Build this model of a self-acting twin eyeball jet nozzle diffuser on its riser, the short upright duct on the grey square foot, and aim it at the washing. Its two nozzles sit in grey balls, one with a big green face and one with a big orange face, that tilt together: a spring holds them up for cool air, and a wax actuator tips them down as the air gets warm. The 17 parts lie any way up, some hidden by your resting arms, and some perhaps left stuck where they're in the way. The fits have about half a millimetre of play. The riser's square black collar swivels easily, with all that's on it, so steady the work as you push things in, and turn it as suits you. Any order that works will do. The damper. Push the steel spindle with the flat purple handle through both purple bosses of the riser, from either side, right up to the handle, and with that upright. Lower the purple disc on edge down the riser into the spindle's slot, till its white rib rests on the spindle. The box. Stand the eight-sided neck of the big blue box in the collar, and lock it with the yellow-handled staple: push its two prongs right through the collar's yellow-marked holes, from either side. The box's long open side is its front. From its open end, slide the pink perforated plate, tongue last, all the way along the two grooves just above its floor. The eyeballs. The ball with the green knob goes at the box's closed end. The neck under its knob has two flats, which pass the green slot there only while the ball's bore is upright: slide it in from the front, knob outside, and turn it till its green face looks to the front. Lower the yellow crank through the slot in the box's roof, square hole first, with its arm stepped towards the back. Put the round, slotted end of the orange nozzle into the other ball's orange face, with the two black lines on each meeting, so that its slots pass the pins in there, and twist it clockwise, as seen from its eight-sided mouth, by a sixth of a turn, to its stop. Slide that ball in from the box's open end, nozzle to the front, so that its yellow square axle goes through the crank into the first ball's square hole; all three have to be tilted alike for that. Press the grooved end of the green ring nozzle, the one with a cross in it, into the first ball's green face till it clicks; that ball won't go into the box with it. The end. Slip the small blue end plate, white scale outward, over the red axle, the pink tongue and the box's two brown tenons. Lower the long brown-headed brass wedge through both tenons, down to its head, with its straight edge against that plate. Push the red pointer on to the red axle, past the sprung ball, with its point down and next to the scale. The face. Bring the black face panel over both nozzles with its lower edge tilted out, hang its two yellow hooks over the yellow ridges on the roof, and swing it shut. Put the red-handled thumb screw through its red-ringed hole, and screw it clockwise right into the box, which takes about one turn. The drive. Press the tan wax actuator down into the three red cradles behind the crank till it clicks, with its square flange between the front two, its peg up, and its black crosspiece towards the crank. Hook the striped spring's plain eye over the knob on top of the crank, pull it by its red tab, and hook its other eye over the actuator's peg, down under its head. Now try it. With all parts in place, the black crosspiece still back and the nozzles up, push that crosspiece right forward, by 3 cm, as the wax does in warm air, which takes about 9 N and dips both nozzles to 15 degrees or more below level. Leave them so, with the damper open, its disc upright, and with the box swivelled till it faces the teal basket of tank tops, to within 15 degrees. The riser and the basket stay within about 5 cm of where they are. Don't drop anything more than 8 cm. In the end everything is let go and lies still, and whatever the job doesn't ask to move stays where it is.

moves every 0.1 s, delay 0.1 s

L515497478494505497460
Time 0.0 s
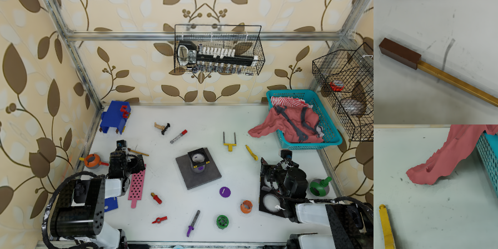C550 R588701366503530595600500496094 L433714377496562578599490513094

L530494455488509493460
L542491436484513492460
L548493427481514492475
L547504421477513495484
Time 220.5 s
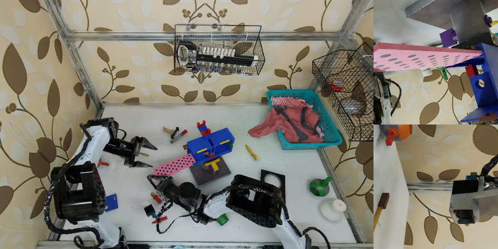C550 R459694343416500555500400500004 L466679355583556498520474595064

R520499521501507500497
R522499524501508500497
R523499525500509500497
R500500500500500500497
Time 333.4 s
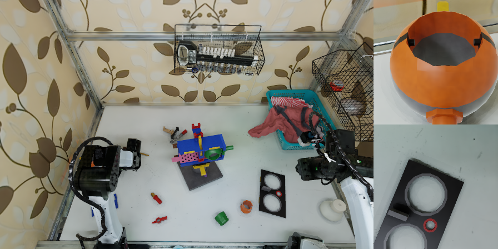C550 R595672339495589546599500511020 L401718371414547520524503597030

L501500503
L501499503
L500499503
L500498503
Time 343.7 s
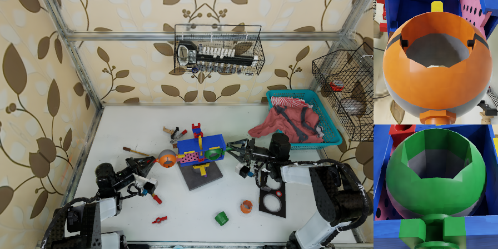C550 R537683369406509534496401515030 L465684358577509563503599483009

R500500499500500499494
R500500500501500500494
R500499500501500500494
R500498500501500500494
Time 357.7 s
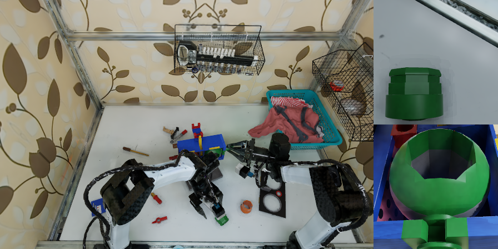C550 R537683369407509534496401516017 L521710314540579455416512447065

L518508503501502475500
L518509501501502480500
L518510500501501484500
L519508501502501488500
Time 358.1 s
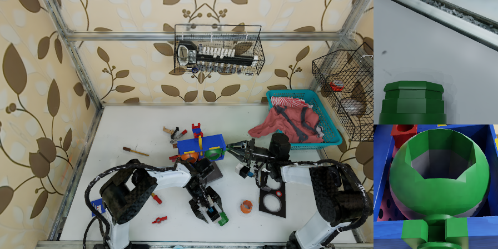C550 R537683369407509534496401516017 L523715312553570452418526448065

L517509498501500492500
L513506498501500495500
L511504498500499497500
L507502500
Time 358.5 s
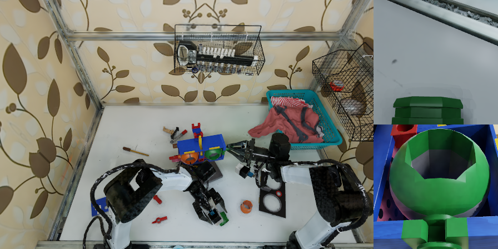C550 R537683369407509534496401516017 L527718311557567453420533450065

L504502501
L502502501
L501502500
L501502500
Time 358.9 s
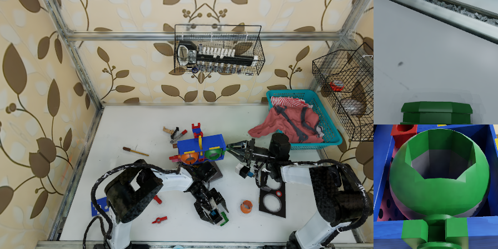C550 R537683369407509534496401516017 L528718311558567453420534450065

L501502500
L501502500
hold
hold
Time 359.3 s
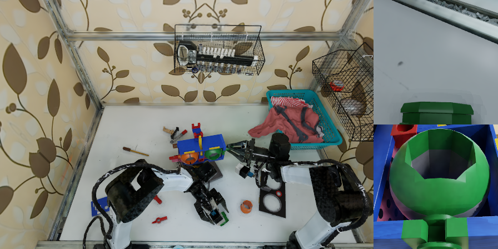C550 R537683369407509534496401516017 L528718311558566453421533449065

hold
L500500500500500500460
L500500500500500500460
L500500500500500500460
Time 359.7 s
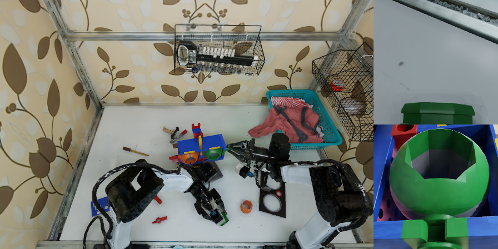C550 R537683369407509534496401516017 L528718311558566453421533448046

L499501500500500500460
L499500500500500500460
L500500500500500500460
hold
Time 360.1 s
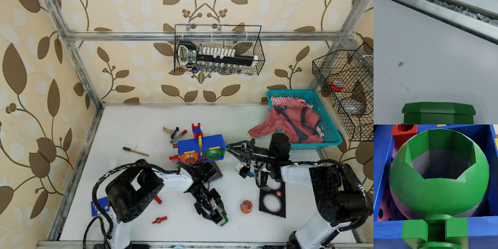C550 R537683369407509534496401516017 L528718311559566453421533448044

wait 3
L499492501
L500483501
L499470503499495504490
L501456506498490507490
L502452513498479512490
L502456519498470518490
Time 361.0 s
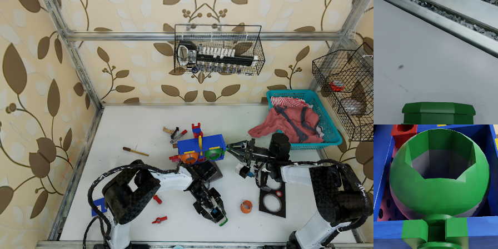C550 R537683369407509534496401516017 L528713311557567453422526443044

L499466520496463522490
L497473521495459524490
L497475523495455522490
L498472525496453519490
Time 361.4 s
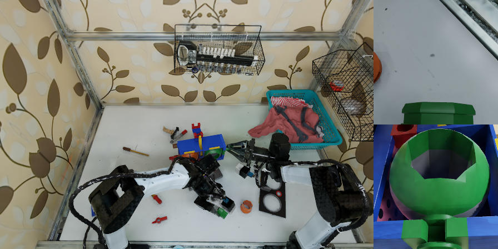C550 R537683369407509534496401516017 L528704315555576466440508420044

L499470527497451515490
L499468529498449512490
L499467529499448508490
L500466530499447505490
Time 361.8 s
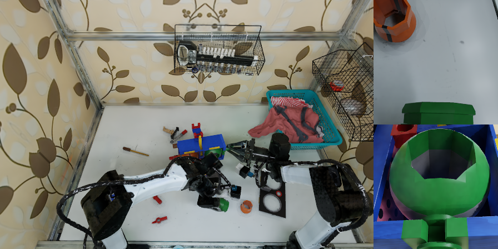C550 R537683369407509534496401516017 L527700319551584483480493402044

L500464530500447502490
L501462531500447499490
L501461531501447495490
L500460531501446492490
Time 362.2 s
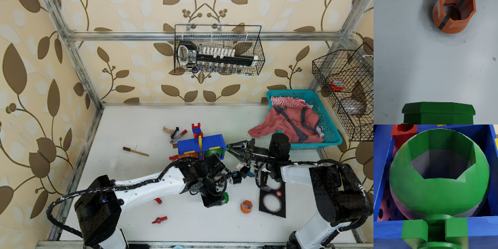C550 R537683369407509534496401516017 L527695323548588502527488404044

L500459532502446489490
L501457533502447486490
L503455533503447482490
L503453534504448479490
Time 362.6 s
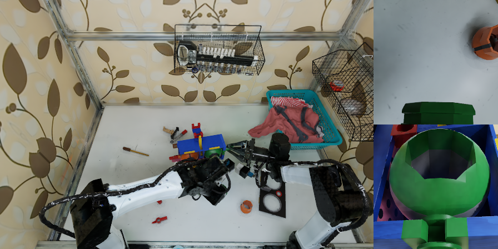C550 R537683369407509534496401516017 L526692327544588520567482428044

L504451533505448476490
L503450533505449474490
L503450533505450471490
L502449533505450469490
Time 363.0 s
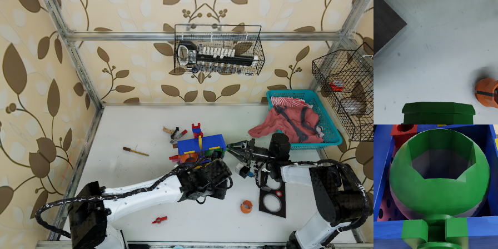C550 R537683369407509534496401516017 L526687332541583537589471465044

L501450533505451466490
L500451532506452465490
L499467530506456467490
L497484528506460469490
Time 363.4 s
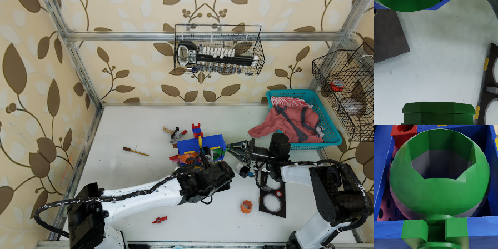C550 R537683369407509534496401516017 L527682337540575553586450505044

L494493533507471478490
L493493538508481484490
L497485537509488489490
L497485533509491492490
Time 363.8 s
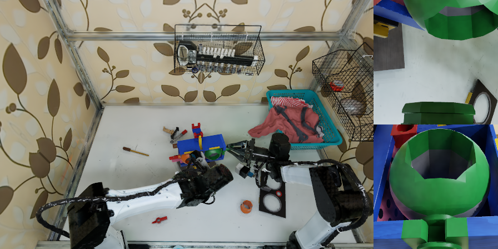C550 R537683369407509534496401516017 L525685343539568562574437524044

L499486522508494495490
L500487514507496497490
L499487512506496498490
L498488511506496498490
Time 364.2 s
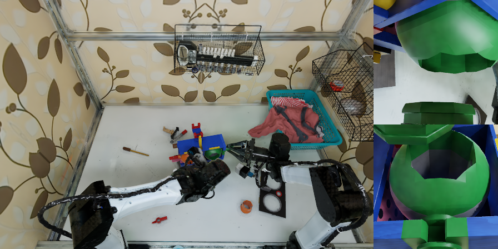C550 R537683369407509534496401516017 L525684347539566564570433525044

L498488511506496498490
L498487511506496498490
L497488511506496499490
L497490509505497499490
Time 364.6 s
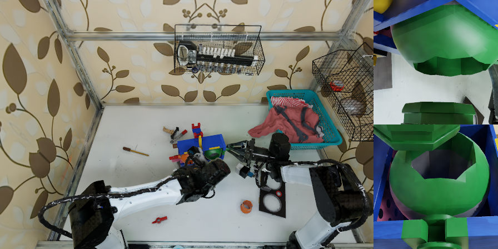C550 R537683369407509534496401516017 L526683348539565566569432525044

L498492506504498500490
L499494503
L499496501
L500497500
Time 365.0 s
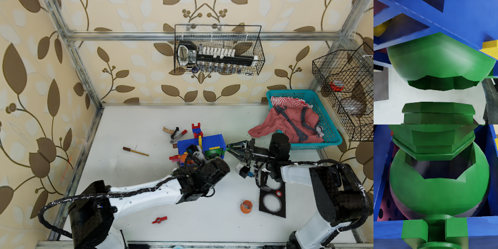C550 R537683369407509534496401516017 L525682350537562569569432524044

L501497499
L501497499
L501497499
L501497499
L501497499
L501497499
L501497499
L501498499
L501498499
hold
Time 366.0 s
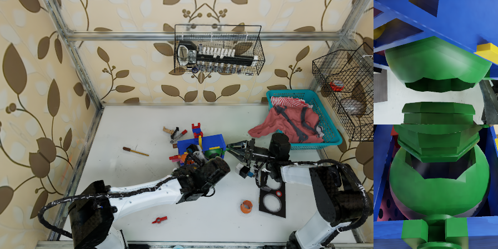C550 R537683369407509534496401516017 L525682350537562569569431524044

hold
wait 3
L498500502498500502490
L497500505497500504490
L497500506497500504490
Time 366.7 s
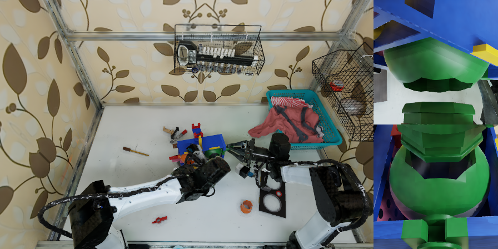C550 R537683369407509534496401516017 L525681350537562569569432524044

L496505505497501505490
L496512502497501505490
L498514500497501504490
L499512500497501503490
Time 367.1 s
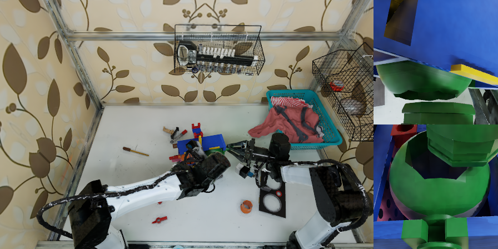C550 R537683369407509534496401516017 L524678351536563569570433525044

L500511500497501503490
L500511500498501503490
L500510501498501502490
L501508501
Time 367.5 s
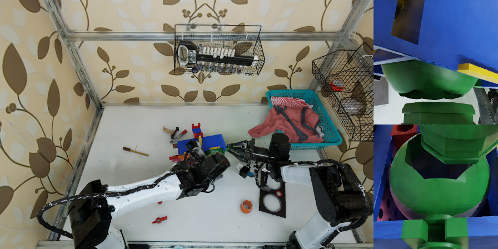C550 R537683369407509534496401516017 L524679351536564568571434525044

L501507501
L501504500
hold
hold
